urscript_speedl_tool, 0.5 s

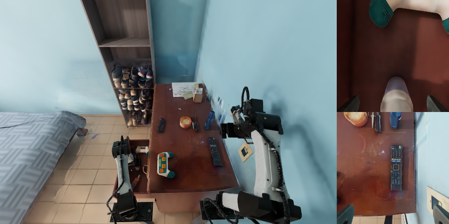R 310 534 373, -1 89 45, 100 2 -1, 94. L -305 1171 487, -4 93 37, 100 0 9, 80. Camera 839, 0 72 70, 100 0 0

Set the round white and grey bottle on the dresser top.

speedl(in_tool([0.000, 0.000, 0.000, 0.00, 0.00, 0.00]), a=5) # right
rq_move(0) # right
speedl(in_tool([-0.006, 0.002, 0.021, 0.00, 0.00, 0.02]), a=5) # left
rq_move(86) # left
